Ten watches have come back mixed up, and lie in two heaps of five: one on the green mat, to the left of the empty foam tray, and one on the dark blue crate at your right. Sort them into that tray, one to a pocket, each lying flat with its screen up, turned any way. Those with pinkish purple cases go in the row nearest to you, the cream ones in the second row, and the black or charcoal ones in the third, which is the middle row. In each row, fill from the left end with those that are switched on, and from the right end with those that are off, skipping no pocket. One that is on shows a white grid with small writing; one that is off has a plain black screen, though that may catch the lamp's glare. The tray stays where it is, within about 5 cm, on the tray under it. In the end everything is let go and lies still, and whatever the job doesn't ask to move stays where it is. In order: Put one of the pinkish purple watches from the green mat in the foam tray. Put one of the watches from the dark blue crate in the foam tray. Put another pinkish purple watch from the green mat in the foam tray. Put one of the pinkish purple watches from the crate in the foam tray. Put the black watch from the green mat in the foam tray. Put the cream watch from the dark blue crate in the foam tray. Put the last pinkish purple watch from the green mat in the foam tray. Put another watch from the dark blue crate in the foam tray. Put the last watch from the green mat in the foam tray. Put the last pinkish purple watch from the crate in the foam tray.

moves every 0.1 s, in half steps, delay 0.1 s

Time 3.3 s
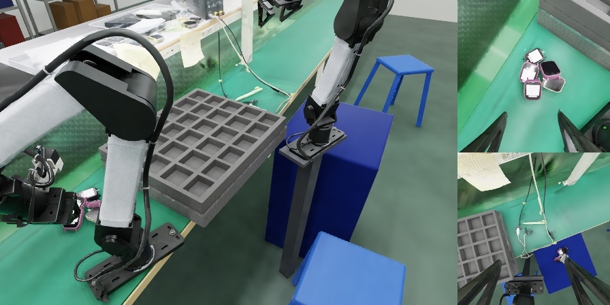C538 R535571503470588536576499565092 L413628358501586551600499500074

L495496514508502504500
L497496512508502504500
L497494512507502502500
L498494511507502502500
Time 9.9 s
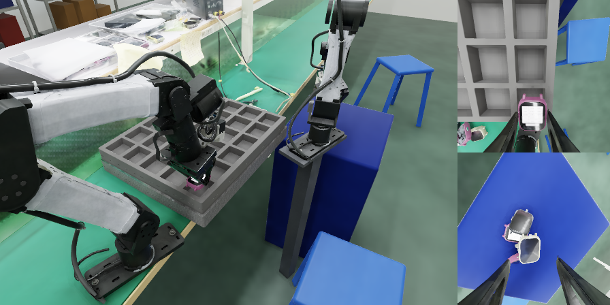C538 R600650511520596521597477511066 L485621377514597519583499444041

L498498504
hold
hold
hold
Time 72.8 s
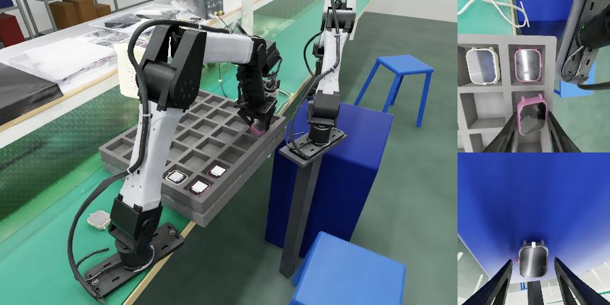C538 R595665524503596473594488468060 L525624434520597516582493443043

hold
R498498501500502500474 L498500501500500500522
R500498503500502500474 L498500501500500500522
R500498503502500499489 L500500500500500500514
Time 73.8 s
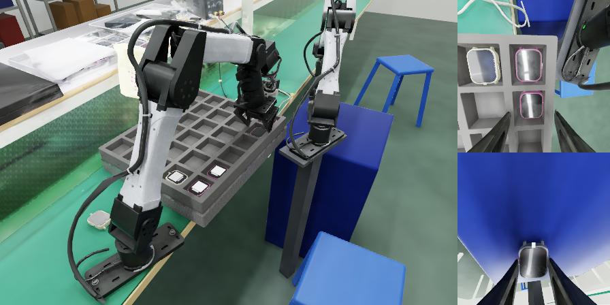C538 R595665523503596473594487467041 L524624435520597516582493443064

R500474503502498499500 L402442467500474500500
R497442510504494499500 L371426450501456502500
R493410510507488500500 L362420444506442501500
R478366517518476497500 L358432430504430502500
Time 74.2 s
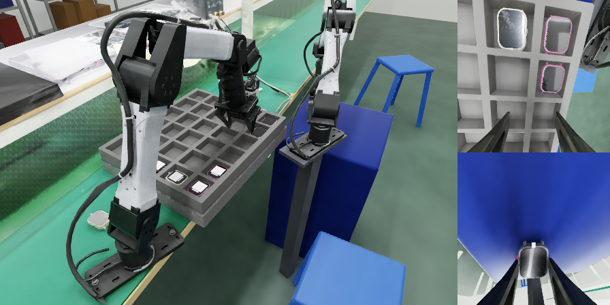C538 R595662521503595468594487468041 L506619427516598515590491458064

R461330522528464497500 L355448422504420505500
R434324505533452497500 L356462414500412507500
R415336482532446499500 L358468410500408507500
R396366449527440502500 L360476406500404507500
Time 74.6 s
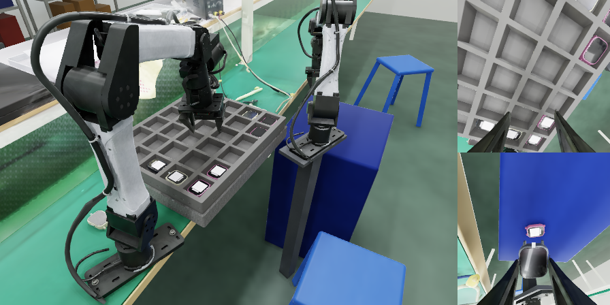C538 R588640523509598481598488482041 L486614414509598516599493491064

R385390429522436503500 L360480403500402507500
R376412416520432507500 L365488399500402507500
R369424411521432511500 L368494397500402507500
R364440405521432514500 L370504393499408508500
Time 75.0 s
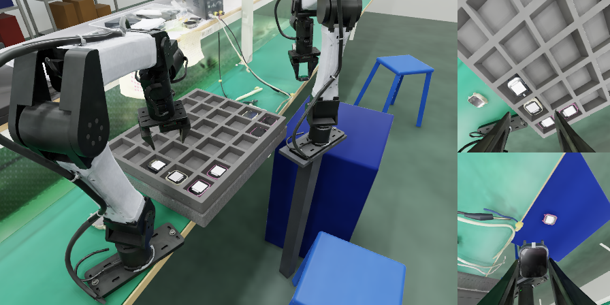C538 R565620511512599501597488520041 L461612394498599513589496546064

R364450400519434518500 L372512392499414508500
R363462396516436521500 L381524394499426508500
R363472393511438522500 L391532397496438508500
R363482390509444521500 L410552408493456508500
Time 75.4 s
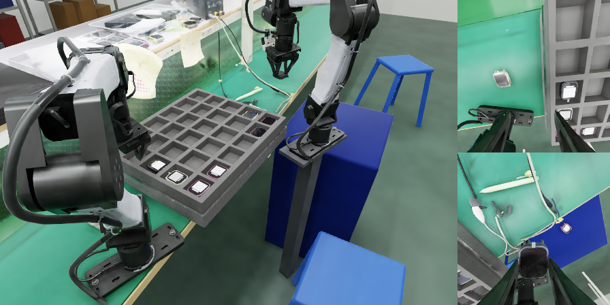C538 R541612496500599515583491555041 L440616377491599510556497583064

R365488389507450522490 L424568420492470506500
R366498391504456522490 L450570450496488505500
R372504392501462522504 L474564472
R389518401498474517500 L492542489498508504500
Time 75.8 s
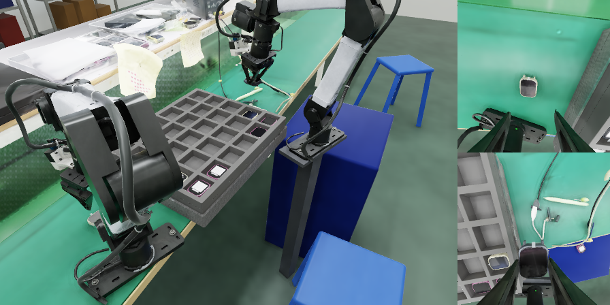C538 R520611482486597518564495577041 L431628368489599505541500591064

R406534413496482511500 L497526492498506504500
R448548444495494504490 L496508495
R483552471 L496502495
R506540488496504498504 L496498498
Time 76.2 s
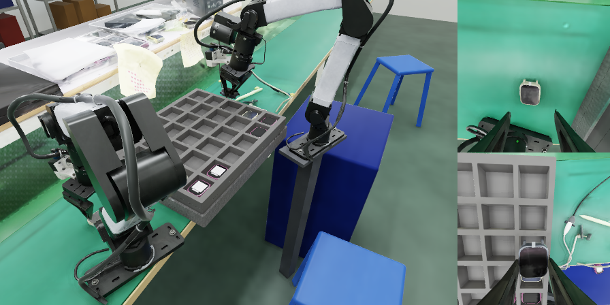C538 R504616469477596516554499584041 L430632367489599505544500590064

R508528491 L496498498
R507516492 L496498498
R505510494 L496498498
R505508494 L496498498
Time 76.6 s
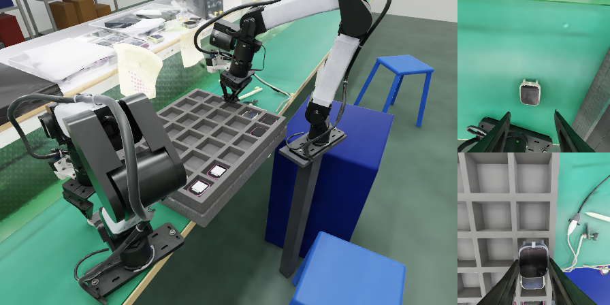C538 R504620469478596516556500583041 L430633367489599505544500590064

R505508494 L496496498
R505508494 L498498497
R505508494499500498490
R505504494499500498504
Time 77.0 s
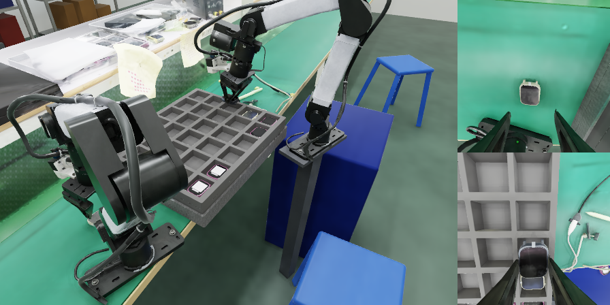C538 R504620469478596515556499583041 L430632367488599506544500590064

R501500494
hold
R500500497500500500490
hold
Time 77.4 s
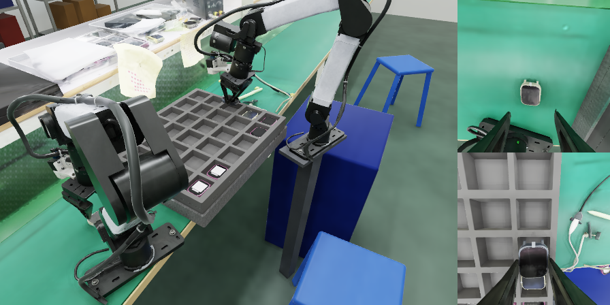C538 R504621468478596515556500583041 L430632367487599506544501590064

R502500499500500500504
hold
hold
R501502502500498500500 L497508500502500499500
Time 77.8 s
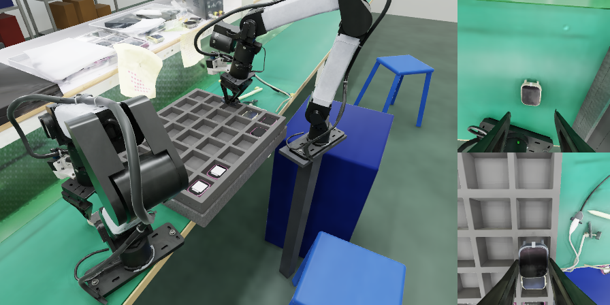C538 R504621468478596515556500583041 L430632366487599505544501590064

R501506504500496500490 L497518500503502498500
R501510504 L496530501505506496500
R499512506501494502504 L497538502508510494500
R499514506 L498538504508510494500
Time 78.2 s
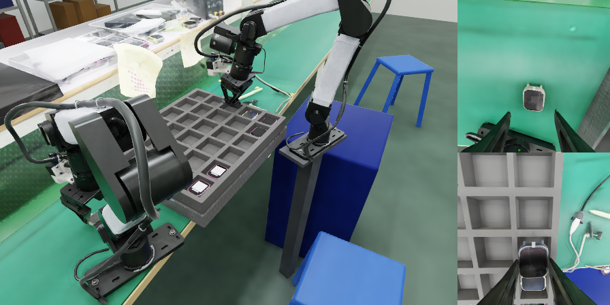C538 R505622468478596515555499583041 L428636365486599506543501590064

R500512503 L505536506505510494500
R500508503 L507526510505508494500
R500504503498498501490 L509520508504504492500
R498502504498498501504 L507512510504502495500
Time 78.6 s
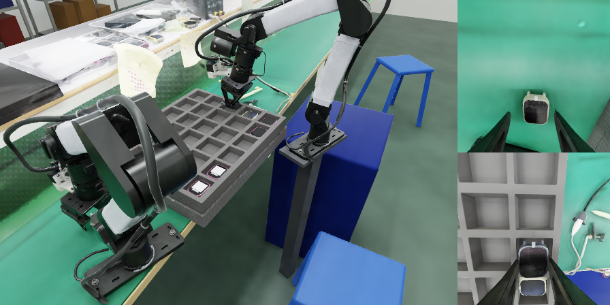C538 R505624468478596515554499584041 L427641365486599508546499589064

R498502504 L507508510504502495500
R498500504 L507504510504502495500
R498502504498498501490 L506502511504502495500
L506502511504502495500
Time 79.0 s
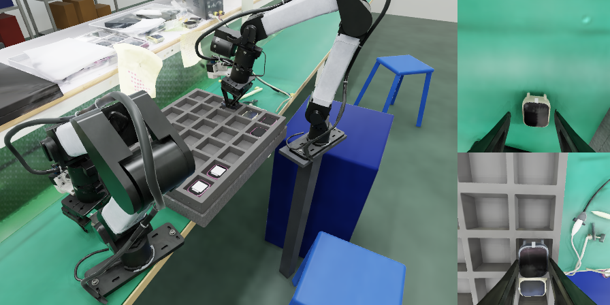C538 R505624468478596515554499584041 L427642365487599508546499589064

R500502503500500500504 L506502511505502496500
L504500509
L505500506
L502500503
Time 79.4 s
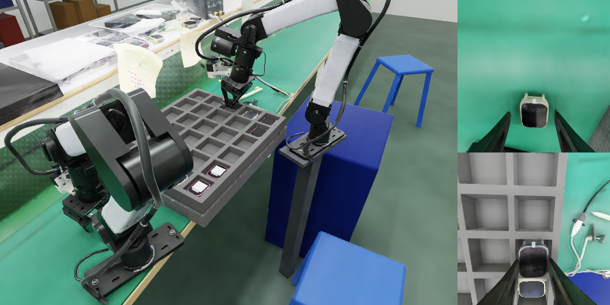C538 R505624469477596515554499584041 L428642366489599508546498589064

R500500500500500500490
hold
R500500500500500500504
hold
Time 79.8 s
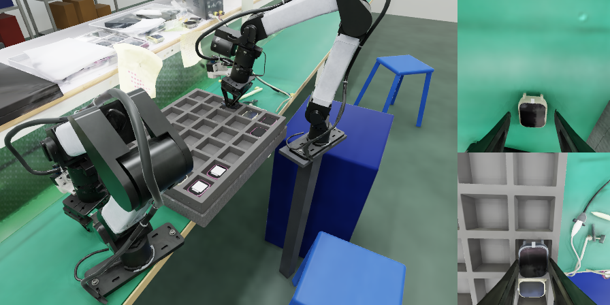C538 R505624469477596515554499584041 L428642366489599509546497589064

R500500500500500500534 L500500500500500500471
R500500500500500500534 L500500500500500500471
R500500500500500500518 L500500500500500500486
L500500500500500500494
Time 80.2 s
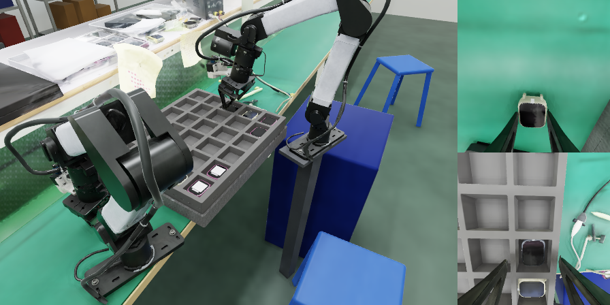C538 R505624469477596515554500584074 L428642366489599509546497589041

L500500500500500500494
L500500500500500500494
R506486501 L500500500500500500504
R508474501500502500500
R550454512499526498500 L500490500
R581432524498548504500 L501480502
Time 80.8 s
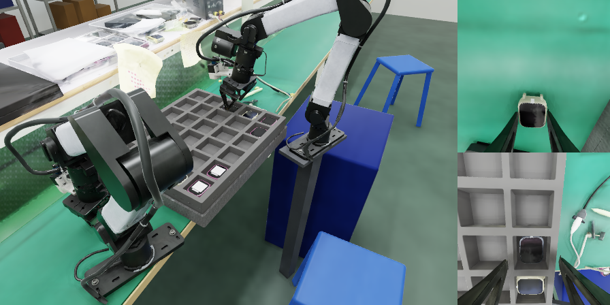C538 R508624468482597514555499584074 L428642366489599509546497589041

R602434541500576510500 L508450504500506500500
R609452550504594512500 L510418513501512502500
R613486552502604506500 L524386542506526508500
R618508549500606500500 L543370560509538508500
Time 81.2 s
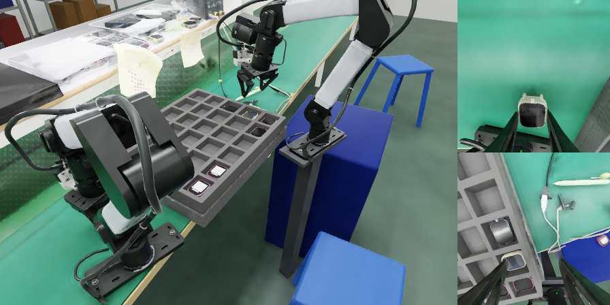C538 R524617474486597518581501558074 L432636365494600506552498586041

R612516548499608498500 L565380571509542508500
R608516549500608500500 L574396577508542507500
R602518548502608499500 L587416587505546506500
R598520549502606499500 L594428594502550506500
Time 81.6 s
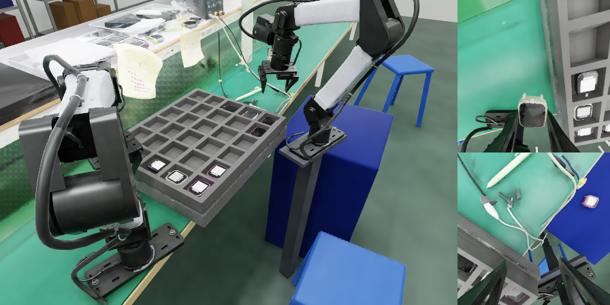C538 R545621484500598519600501497074 L448617379497599511580496560041

R593522550503606498500 L602440601502556506500
R593528552503606498500 L606446605502562506500
R591534554502606496500 L606454613505566506500
R591534554504606495500 L608462621505572506500
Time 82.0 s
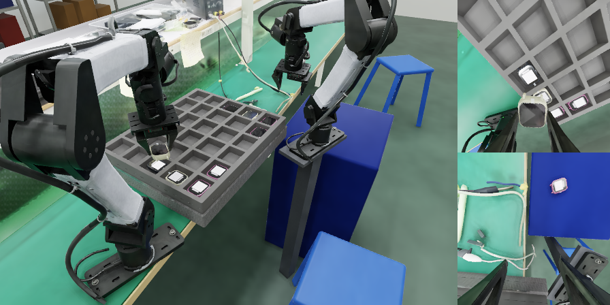C538 R557625492509598517586501450074 L465611393500600509595497531041

R591538556502606493500 L609470626506578505500
R592538561504606492500 L611476629505582504500
R596542573506608491500 L611484629507582502500
R597540587510608490500 L611490629506580501500
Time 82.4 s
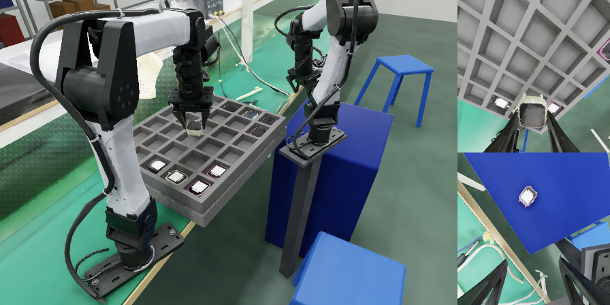C538 R574636501519598504540496409074 L486608417502600509599500487041

R596552593512602489500 L608502621503574500500
R594564590512596489500 L604510620503568500500
R570562562510566490500 L590528602503556500500
R546554538508540491500 L577542587503544500500
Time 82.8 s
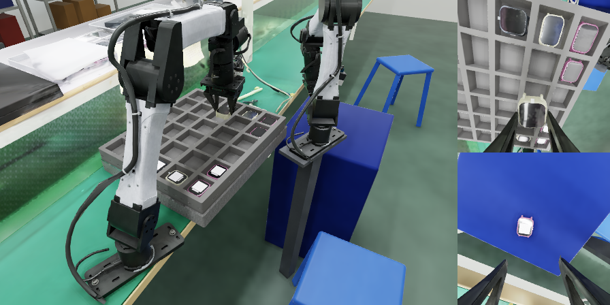C538 R588649514522598495493497400074 L503612438504600509589500455041

R526530521506518491500 L548544549503528500500
R518518511504510492500 L525542523502518499500
R514506505501506492500 L512524509503510498500
R513500500500504493500 L503520498500506500500
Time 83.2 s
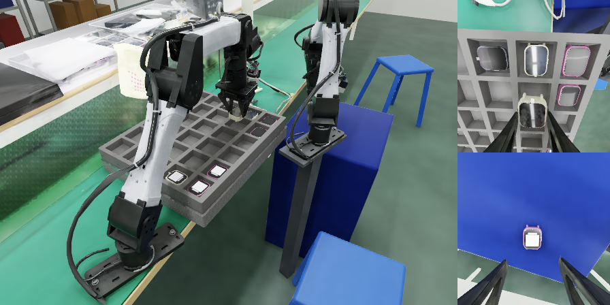C538 R590653517522597497487500401074 L509619444505600509584501446041

R510500497498504494500 L502508496
R510500497498504494500 L502498496
R510500497498504494500 L504494499
R509500498498504494500 L503494498
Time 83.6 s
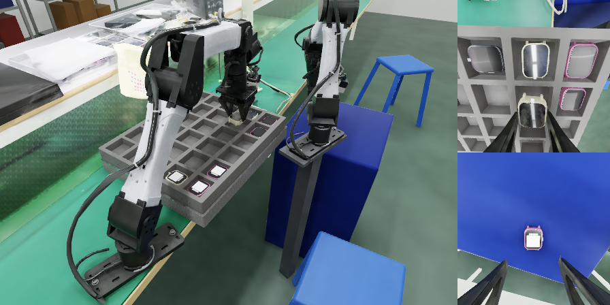C538 R590654517523597497486500401074 L509622444504600508584501445041

R507498500501504494500 L504492499
R506498501 L503492498
R503498500 L503492498
L502492499
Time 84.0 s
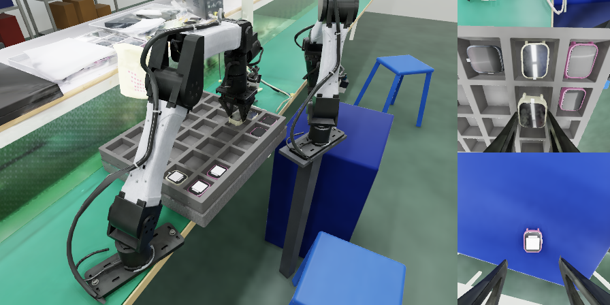C538 R591654516525597496485500401074 L509622444504600508583501445041

L502492499
L500492500
L500492500
L500492500
L500492500
L500492500
L500494500
L500494500
